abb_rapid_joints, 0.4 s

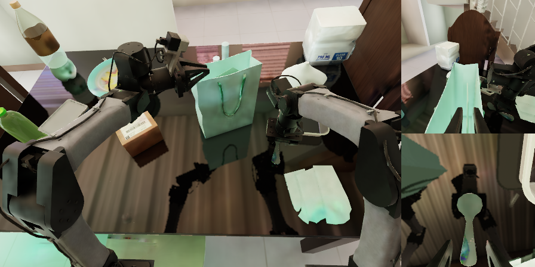R joints 18 119 90 -55 4 30, 398 -188 46, 12 -3 -99, -21 -98 0, 42. L joints -15 106 84 14 53 4, 469 49 306, 38 -92 -11, -92 -38 4, 14. Camera 1 3 704, 55 10 -83, 3 -99 -10
T_ROB_R: MoveAbsJ [18.1,118.5,90.1,-54.8,4.3,29.6], vmax, fine, tool0;
T_ROB_R: g_MoveTo 41.6;
T_ROB_L: MoveAbsJ [-14.9,106.4,84.4,13.8,52.5,4.4], vmax, fine, tool0;
T_ROB_L: g_MoveTo 14.3;

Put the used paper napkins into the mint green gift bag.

T_ROB_R: MoveAbsJ [23.1,94.5,64.3,-55.4,5.8,23.5], vmax, fine, tool0;
T_ROB_R: g_MoveTo 42.4;
T_ROB_L: MoveAbsJ [-14.3,103.8,82.4,14.8,53.1,4.2], vmax, fine, tool0;
T_ROB_L: g_MoveTo 14.8;
